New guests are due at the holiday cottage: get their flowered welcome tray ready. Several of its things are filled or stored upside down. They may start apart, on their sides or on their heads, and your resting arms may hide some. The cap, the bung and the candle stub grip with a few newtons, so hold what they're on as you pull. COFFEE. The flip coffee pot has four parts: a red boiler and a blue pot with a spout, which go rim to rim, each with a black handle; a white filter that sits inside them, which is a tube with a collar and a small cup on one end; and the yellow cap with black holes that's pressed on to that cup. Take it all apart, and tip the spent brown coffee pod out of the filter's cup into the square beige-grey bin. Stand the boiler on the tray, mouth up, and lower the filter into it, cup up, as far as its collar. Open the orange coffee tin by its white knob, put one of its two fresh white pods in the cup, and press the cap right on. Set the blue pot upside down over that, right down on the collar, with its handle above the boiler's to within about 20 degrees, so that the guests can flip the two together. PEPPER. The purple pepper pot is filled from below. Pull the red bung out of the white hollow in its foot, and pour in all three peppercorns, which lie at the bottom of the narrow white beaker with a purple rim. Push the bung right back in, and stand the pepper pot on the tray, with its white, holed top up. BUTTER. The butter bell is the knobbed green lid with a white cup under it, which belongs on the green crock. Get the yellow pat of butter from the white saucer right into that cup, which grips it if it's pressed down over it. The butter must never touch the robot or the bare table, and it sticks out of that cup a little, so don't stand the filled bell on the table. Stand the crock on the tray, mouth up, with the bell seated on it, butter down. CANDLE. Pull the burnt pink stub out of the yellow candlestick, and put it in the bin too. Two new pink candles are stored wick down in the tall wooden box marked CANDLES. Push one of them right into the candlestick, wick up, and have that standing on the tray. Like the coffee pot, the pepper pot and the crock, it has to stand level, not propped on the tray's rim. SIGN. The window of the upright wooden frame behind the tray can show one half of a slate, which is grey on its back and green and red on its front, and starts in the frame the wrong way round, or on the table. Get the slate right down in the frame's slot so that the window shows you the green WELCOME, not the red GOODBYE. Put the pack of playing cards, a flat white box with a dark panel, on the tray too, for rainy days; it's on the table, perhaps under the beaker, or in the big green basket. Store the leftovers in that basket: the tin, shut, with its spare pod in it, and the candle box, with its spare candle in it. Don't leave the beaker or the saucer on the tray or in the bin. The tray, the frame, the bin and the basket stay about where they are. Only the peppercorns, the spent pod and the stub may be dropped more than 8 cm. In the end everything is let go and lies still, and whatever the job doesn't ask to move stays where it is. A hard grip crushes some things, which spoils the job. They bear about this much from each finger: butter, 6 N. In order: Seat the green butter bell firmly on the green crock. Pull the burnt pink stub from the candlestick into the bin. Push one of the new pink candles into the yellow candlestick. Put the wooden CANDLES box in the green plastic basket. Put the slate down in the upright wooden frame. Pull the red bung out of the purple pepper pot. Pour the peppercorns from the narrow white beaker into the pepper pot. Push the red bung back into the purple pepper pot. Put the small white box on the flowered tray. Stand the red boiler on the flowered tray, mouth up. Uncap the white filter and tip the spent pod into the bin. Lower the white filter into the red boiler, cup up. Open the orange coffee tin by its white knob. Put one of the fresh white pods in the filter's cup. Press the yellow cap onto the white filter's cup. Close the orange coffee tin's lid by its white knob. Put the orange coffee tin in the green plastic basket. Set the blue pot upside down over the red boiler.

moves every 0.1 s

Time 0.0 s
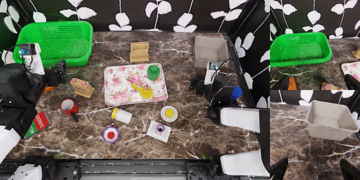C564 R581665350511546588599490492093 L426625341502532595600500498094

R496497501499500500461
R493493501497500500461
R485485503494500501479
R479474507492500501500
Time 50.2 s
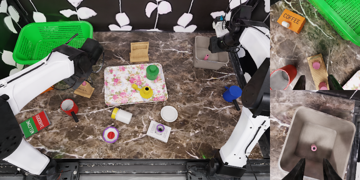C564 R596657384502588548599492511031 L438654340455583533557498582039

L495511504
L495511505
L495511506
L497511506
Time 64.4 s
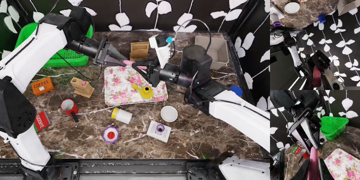C564 R500617332411518542546540579015 L494619334592534480532465588015

R500500499500499500493
R500500499500499500493
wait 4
L500500501500500500518
L500500501500500500518
L500500501500500500514
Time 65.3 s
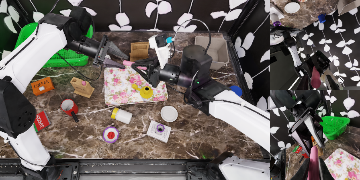C564 R500616331410518541544541580015 L494619334592534480532465588031

hold
R501500502
R501500502
R501500502
R501501502
R501501502 L495498502
R501501501 L490496503
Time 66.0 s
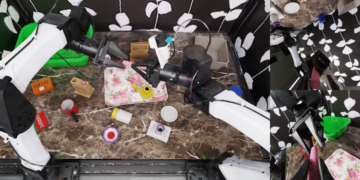C564 R500616331410518540544540580015 L494618334592534480533463587031

L479493505
L471492506
R503504503498502497490 L466494508497498500500
R504508504497502495490 L465495507496497500500
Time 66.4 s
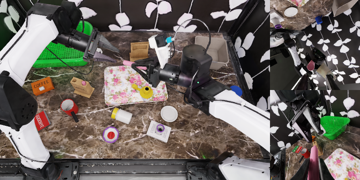C564 R500617332411519541545540580015 L485615339592535484530461587031

R506514505494502489490 L466498508495494500500
R506521504492502485490 L467499511495492499500
R508528504489502480490 L478500507496494499500
R511535503487502477490 L489500503497497499500
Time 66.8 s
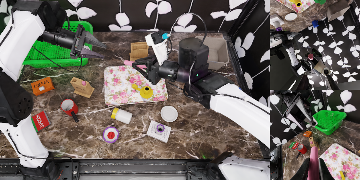C564 R501619334415532541551538577015 L475615343593536490524462589031

R511540501485502475490 L498500498497500499500
R512543498485501475490 L500500497497500499500
R513544497484501474490 L501500498497500499500
R514542496484501474490 L501500498497500499500
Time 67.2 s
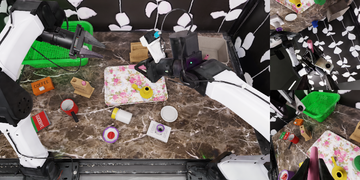C564 R503628337426555538562534571015 L475615343593536491524462589031

R514540496485501474490 L501500498497500499500
R514539494485501474490 L500500498497500499500
R514539493484501474490 L501500499
R515538493484501474490
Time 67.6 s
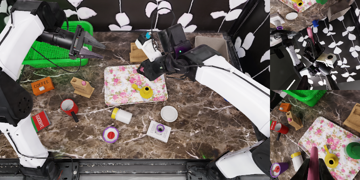C564 R506637339442575532571527566015 L475615342593535490524464590031

R516537492484501474490
R517536491484501474490
R517534491484501473490
R518533490484501473490
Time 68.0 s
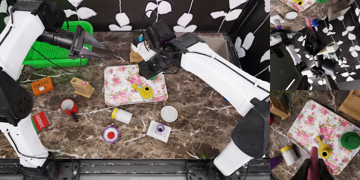C564 R508645341462590522577517562015 L475615342593535490523464590031

R518531490484502473490
R520529488484502473490
R521528488484502473490
R521527487484502474490
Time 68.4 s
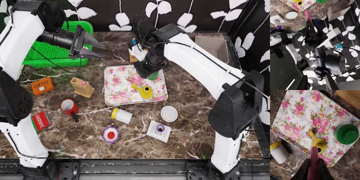C564 R511653342483598512580506560015 L475615342593535490523464590031

R520525485486502479490
R517523484489502484490
R515519483491502488490
R510515487493502491490
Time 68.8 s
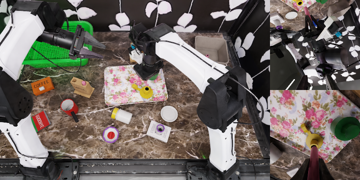C564 R514658342496600506581500559015 L475615342593535490523464590031

R507513488494502493490
R506513489494502495490
R505513489495502496490
R504515489495501496490
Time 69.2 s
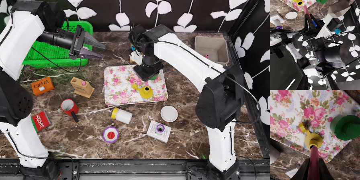C564 R514659342498600505581499559015 L475615342593535490523464590031

R505516489495501496490
R505515488495501496490
R504514488495501496490
R504512489495501497490
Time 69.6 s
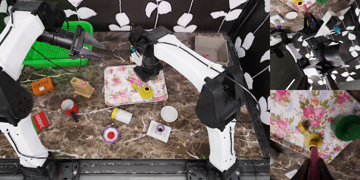C564 R514661342498600505581499559015 L475615342593535490523464590031

R504511489495501497490
R504511488495501496490
R505511488494501496490
R504509489495501497490
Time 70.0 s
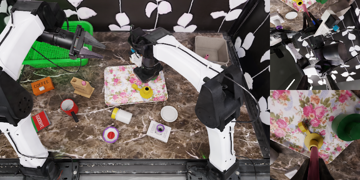C564 R515662341499600504581499559015 L475615342593535490523464590031

R504507491496501497490
R503504494497501498490
R502501497
hold
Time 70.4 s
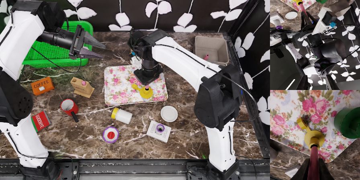C564 R515664339501600501582499558015 L475615342593535490523464590031

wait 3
R499498501
hold
R499499501
R499499501
R499499501
R499499501
R499500501
R499501501
R499502501
R500503501499500500490
R500504501
R500505501
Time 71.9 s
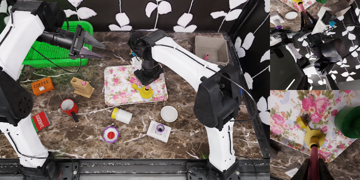C564 R516664338502600500582499558015 L475615342593535490523464590031

R500505501
R500505501499500500490
R500506501
R500506501
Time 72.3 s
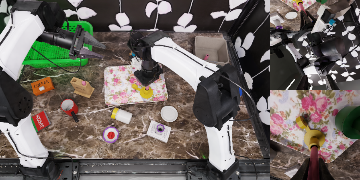C564 R516665338502600499582499558015 L475615342593535490523464590031

R500507501
R499508501
R499512501501500501490
R499517500502500502490
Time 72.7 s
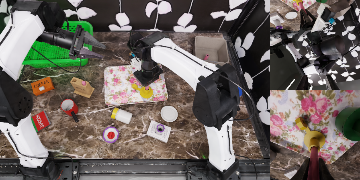C564 R516667338502600499582499558015 L475615342593535490523464590031

R500516500
R498510502503500502490
R497505502502500503490
R497505501501500502490
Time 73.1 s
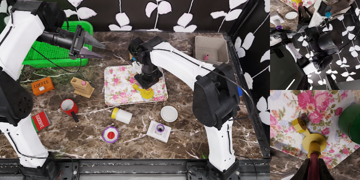C564 R516671338503600499582498558015 L475615342593535490523464590031

R498505499
R499508498500500501490
R500511497499500501490
R500512497
R500511497
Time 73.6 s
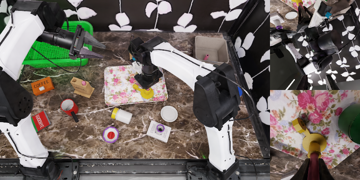C564 R516671338503600499582498558015 L475615342593535490523464590031

R500511497
R500511497
R500511497
R500511497
R500511497
R500511497
R500511497
R500511497
R500511497
R500511497
R500511497
R500511497
R500506499499500500518
R500500500500500500518
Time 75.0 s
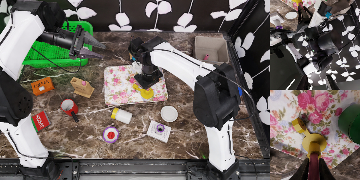C564 R516671338503600500582498558025 L475615342593535490523464590031

R500500500500500500514
hold
R499495499
R499489499
R499478499
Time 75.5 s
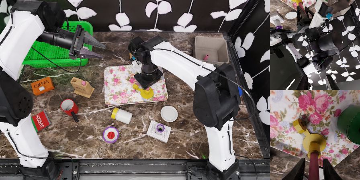C564 R516669338502600500582498558032 L475615342593535490523464590031

R499470499
R500464497
R501461495
R503462492
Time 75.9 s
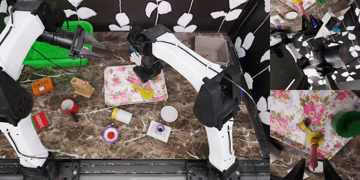C564 R515657340500600503582498558032 L475615342593535490523464590031

R503464491497500498500
R504480490496500497500
R504493490495500497500
R505503490495500497500
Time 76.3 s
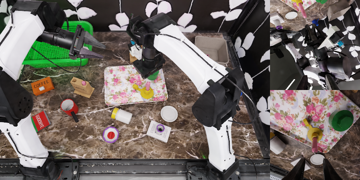C564 R515649339501600502582498558032 L475615342593535490523464590031

R503504494496500498500
R501502496
R501502497
R500501498
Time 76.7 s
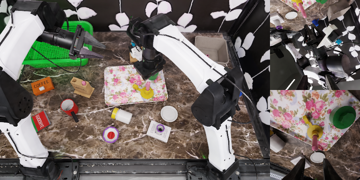C564 R516650338502600500582498558032 L475615342593535490523464590031

hold
hold
L498503497502501501540
L496506493504503503540
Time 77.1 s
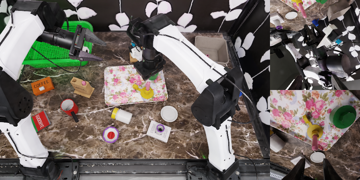C564 R516650338502600500582498558032 L475615342593535490524463590060

L492513486508506506540
L489519479511509509523
L485523473513511512513
L482522470517513514500
